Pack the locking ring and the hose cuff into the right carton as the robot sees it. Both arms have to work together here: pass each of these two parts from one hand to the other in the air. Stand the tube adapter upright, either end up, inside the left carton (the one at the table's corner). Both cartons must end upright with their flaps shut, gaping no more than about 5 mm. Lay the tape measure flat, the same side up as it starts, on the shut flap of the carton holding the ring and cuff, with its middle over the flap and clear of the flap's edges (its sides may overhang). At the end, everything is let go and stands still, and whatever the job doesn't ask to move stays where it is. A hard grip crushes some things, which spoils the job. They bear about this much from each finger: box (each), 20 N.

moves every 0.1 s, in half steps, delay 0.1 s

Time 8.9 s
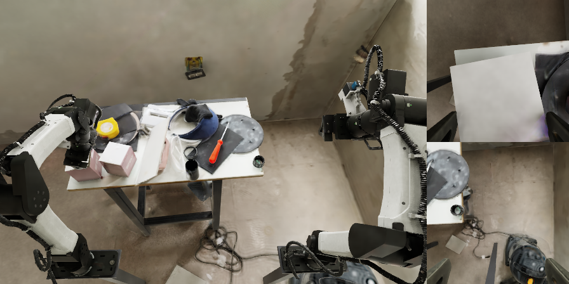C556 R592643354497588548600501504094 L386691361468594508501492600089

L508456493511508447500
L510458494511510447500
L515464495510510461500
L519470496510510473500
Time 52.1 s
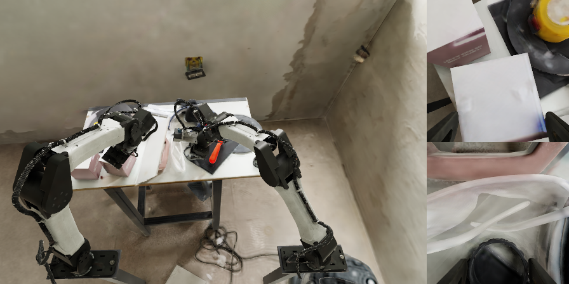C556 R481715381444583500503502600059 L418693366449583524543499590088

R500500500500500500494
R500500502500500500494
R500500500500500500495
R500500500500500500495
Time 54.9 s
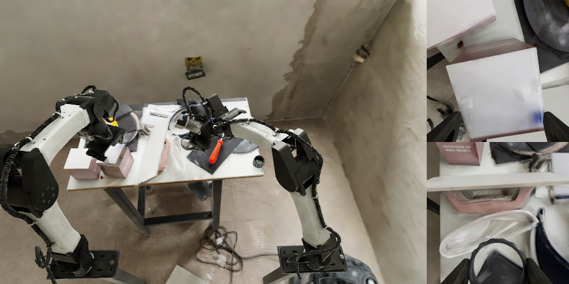C556 R480693379429570507512502599056 L415689364499600505539496592083

R500500500500500500500 L500500500500500500508
R500500500500500500500 L500500500
R501516496 L498504498
R501518496
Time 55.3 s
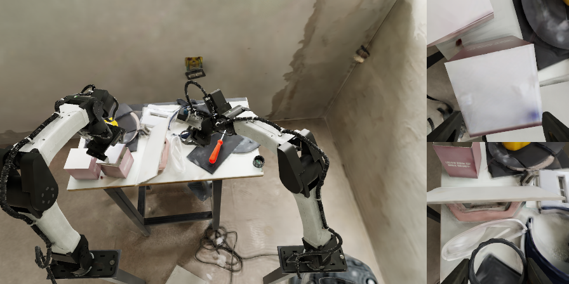C556 R480687381426566511513498599056 L416689364500600505540495592081

R501518496
R501518496
R500516492498500500490 L491496502500512510514
R499512487497502503490 L482488500498524518513
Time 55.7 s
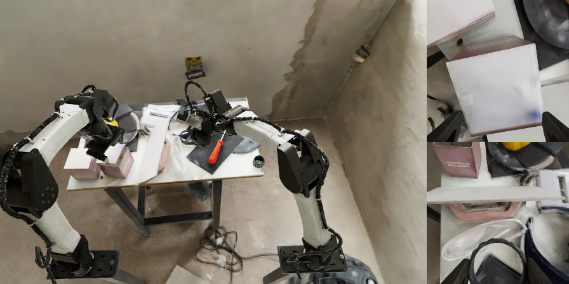C556 R480688381426566511513498599056 L416689364500600505540496591087

R498506483500504508490 L478480506500534529507
R493490484503504513490 L479476512501540533500
R488476487507504516490 L485482513502542537500
R485472493508504518490 L487488512500544539500
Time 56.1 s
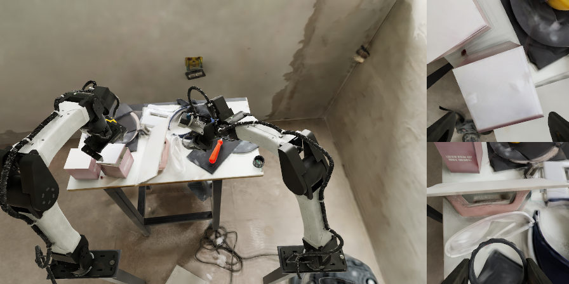C556 R481691378425565511515501599055 L414685365492599507553498585093

R484476490508504518490 L488496510499544541500
R483480486506504518490 L490496510499544541500
R481482486507504516490 L491496512499544541500
R479478485509504516490 L493496515501544541500
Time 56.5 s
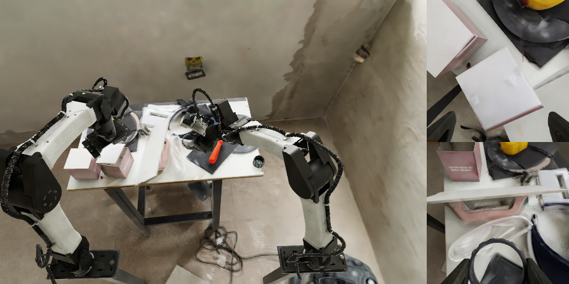C556 R481689376420559515519500598055 L416682365478597512572508569093

R481476486509504516490 L493496513501542541500
R483478486508504518490 L495498513503542542500
R484478488508504518490 L496502509503542542500
R484478488509506516490 L496506507505542542500
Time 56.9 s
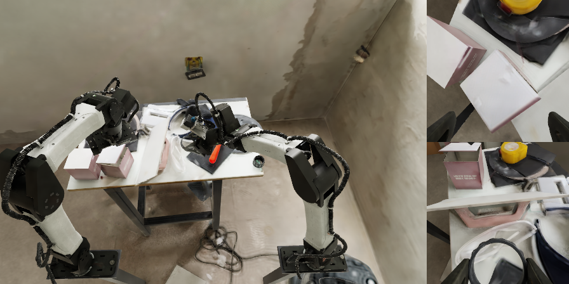C556 R481687374417553518521500598055 L417682365465592517583522552093

R482478488509504516490 L498502508508544539500
R480476488511506517490 L500494510512544537500
R482476490511506517490 L497486516517544536500
R484480490511508517490 L493484521519546535500
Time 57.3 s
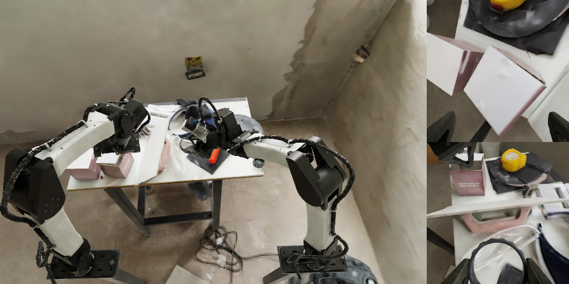C556 R480686371414547520523500597055 L418684363455586523588537531093

R485480495511508517490 L487488524519546535500
R485480495511510517490 L484490525519546535500
R484478497511510517490 L481492531519542533500
R484476497511512517490 L482492537520540529500
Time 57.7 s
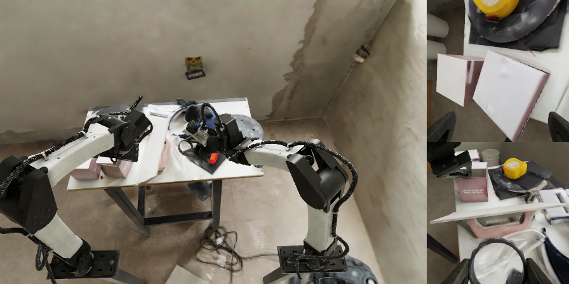C556 R479686368411540522524501597055 L416686361450580534586550510093

R484476497513512517490 L480492537519530525500
R486476497513512517490 L479490532518524520500
R486478497511512517490 L481484529517514514500
R486478499511512517490 L483482523516506510500
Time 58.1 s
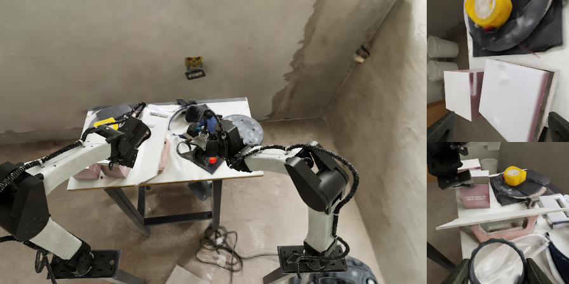C556 R477685366409534525527501596055 L414688363449575542582558496093

R486476497511512517490 L481474520515500505500
R486476497513514517490 L482470515513498505500
R487478495511514517490 L479460514513498505500
R486478497511514517490 L478450516514498503500
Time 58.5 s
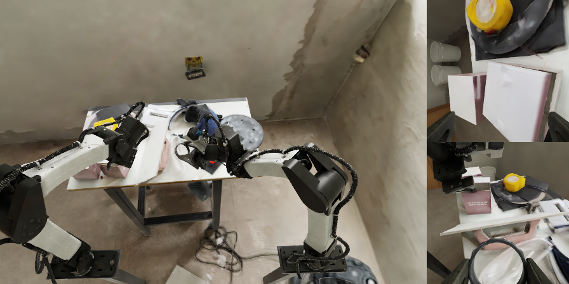C556 R476684363408528528529501596055 L413686363449574543581559495093

R486478497511514517490 L476446517511500488500
R486480499510514519490 L477446520506502473500
R486484497510514519490 L478454516501502466500
R486488497511514517490 L482462515499504465500
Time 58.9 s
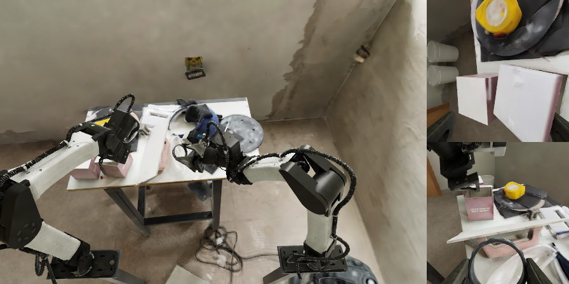C556 R474681361407520531531500595055 L408680365455578543586551497093

R486494497509514516490 L489474512499506465500
R486502499507514516490 L490478510499508465500
R488508499505516515490 L487476514499506465500
R488518499503516513490 L484472517502506464500
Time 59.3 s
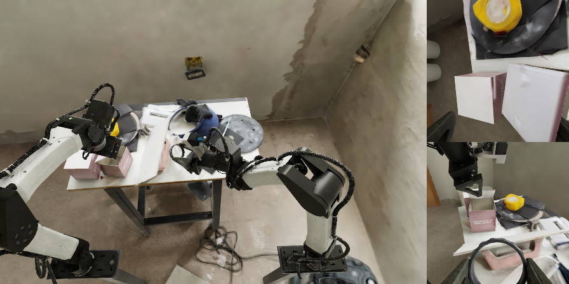C556 R473677359406510533533499594055 L404679365468587538593537494093

R488526499502516511490 L484472519504506462500
R488530499502516511490 L484476517504506462500
R488528499502516511490 L484480517504506464500
R490526500501516513490 L483482521504506464500
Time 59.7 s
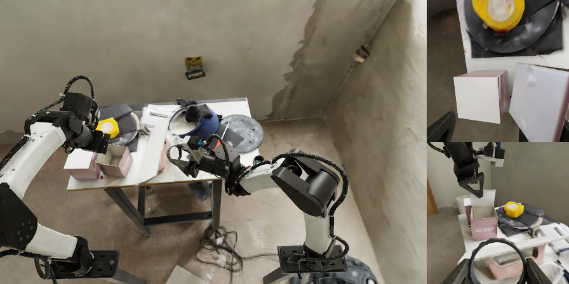C556 R471677356407503536536499593055 L398677365483592536598520495093

R490526498501516513490 L481486522504506464500
R490526498501516513490 L479494522502506464500
R490526498501516513490 L468508526499506457500
R490526498501516513490 L457518528497504450500
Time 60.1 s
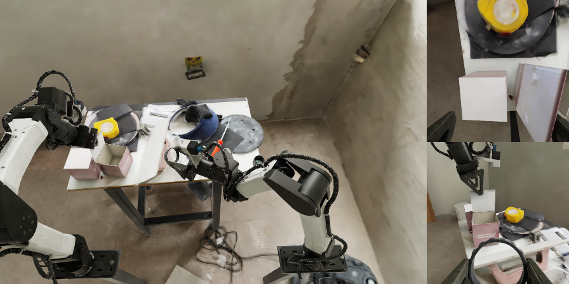C556 R469677354408497538538500592055 L393675366496593535600506496093

R495526503500514508490 L457518528498500461500
R501526506499512504490 L466514525502498474500
R502528511498512502490 L502478519505502485500
R502532511498510500490 L523442517506504491500
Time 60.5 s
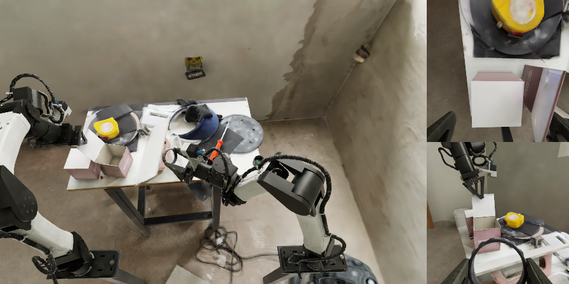C556 R468676353409491540540501592055 L384677367510594532599489501093

R500534510497510497490 L536420514508504493500
R500538510497510497490 L530438511505504495500
R498534508497508495490 L555466500496506489500
R499520504498506498490 L574482491491510486500
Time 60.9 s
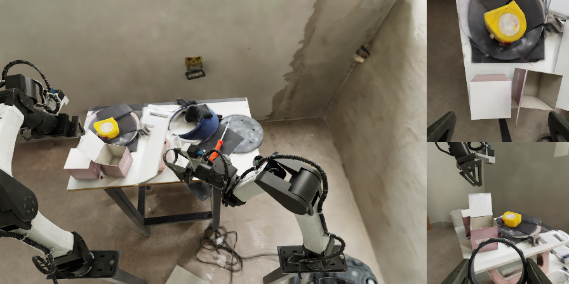C556 R468679354410493543543501590055 L387666368511593535599489498093

R500504500 L592480491491512484500
L570486499495508487500
L568494498495508487494
L574500498493508484494
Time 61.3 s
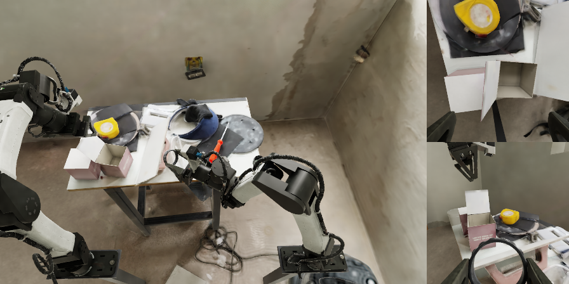C556 R468680355411493545545502589055 L399664366517594529598485491091

L591502495493512484500
L578500501495510485500
L576500500495508485500
L578502499494508482500
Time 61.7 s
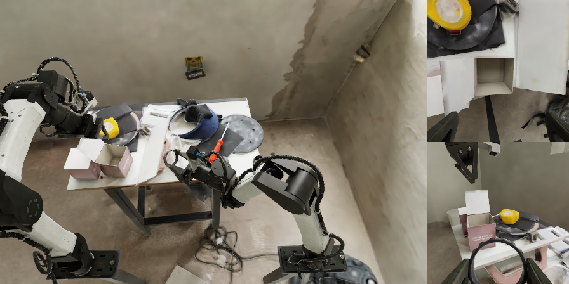C556 R468680355411493545545502589055 L411664364524594523597480484088

L591502497494512482500
L580502501493510484500
L580504501493510484493
L583506504491508484493
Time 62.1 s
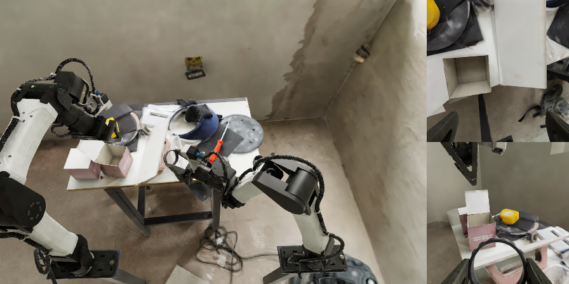C556 R468680355411493545545502589055 L421664362529594518594475477087

L596508500490512481495
L582506501491510484500
L580506501491508484500
L584504500491508484500
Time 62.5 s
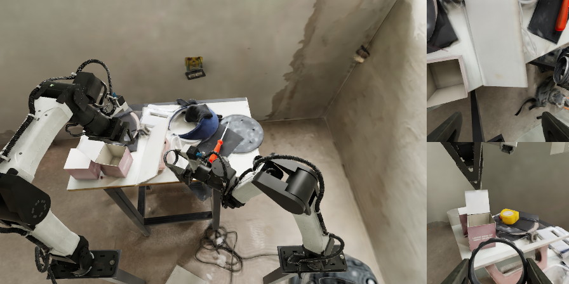C556 R468680355411493545545502589055 L434665360535593511591469471080

L599504497490512481500
L582506499491510484500
L580506499489508483493
L584506498489510483493
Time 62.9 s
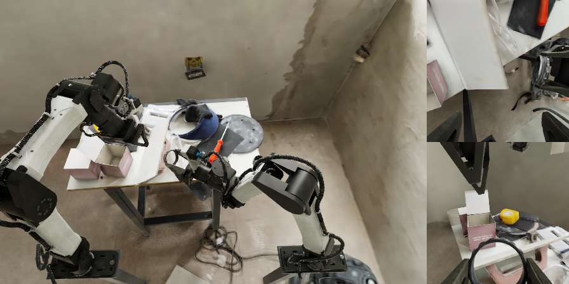C556 R468680355411493545545502589055 L445665358540591505587464466077

L595506496489512483500
L585506496489510483500
L567518500491506486494
L554526506492500488494
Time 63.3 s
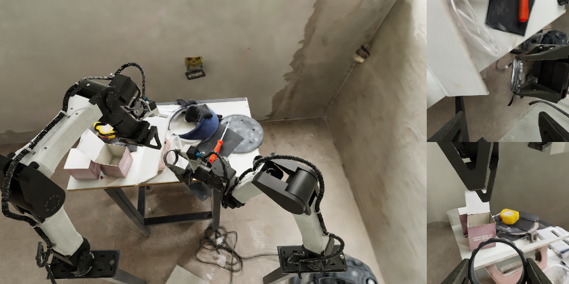C556 R468680354411493545545502589055 L457666356544590498582458461071

L549532509496500491500
L547538508496500491500
L545540512498500491500
L540538515498498491500
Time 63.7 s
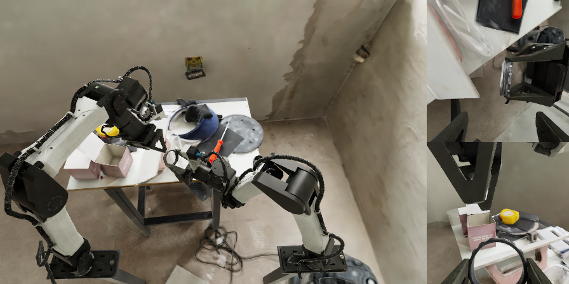C556 R468680354411493545545502589055 L460669354545589495582457461068

L537534516498498491500
L535532516500498492500
L536534514498500491500
L536534514498500491500
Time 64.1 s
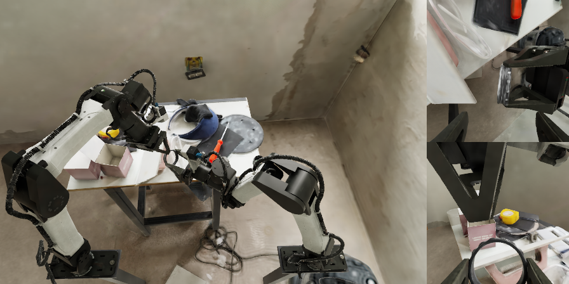C556 R468680354411493545545501589055 L462671354545589495581457461068

L534530514500500492500
L528526514500498492500
L524522513500498492500
L522518513500498492500
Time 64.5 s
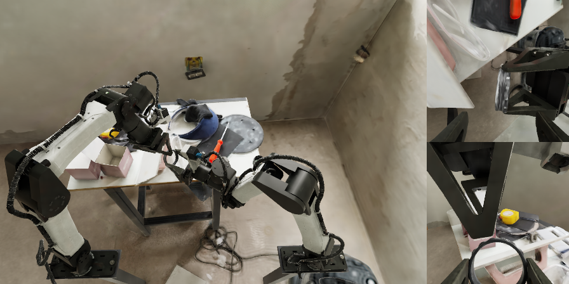C556 R468680354411493545545501589055 L464672355545589495581456461068

L522516513500500492500
L522516511500500492500
L520514511499500494500
L514512509
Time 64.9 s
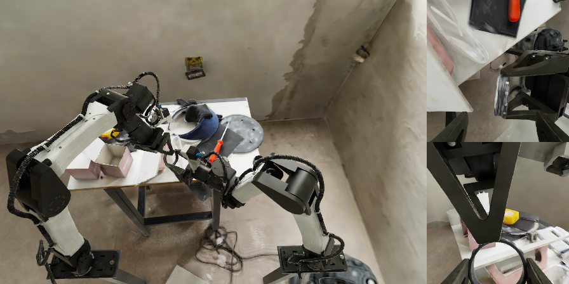C556 R468680354411493545545501589055 L465674355547588495580455461068

L509506506
L503502503
hold
hold
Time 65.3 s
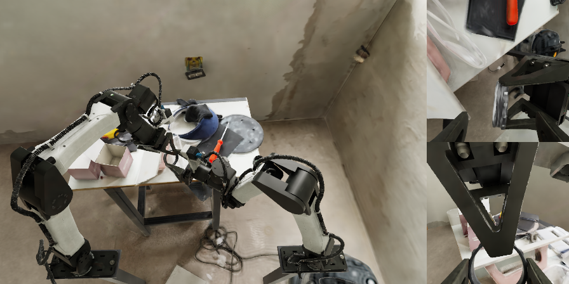C556 R468680354411493545545501589055 L467675356549587495580453462068

hold
L502512492500500502493
L505524487498500502493
L505520489500500500486
L503502497502500498486
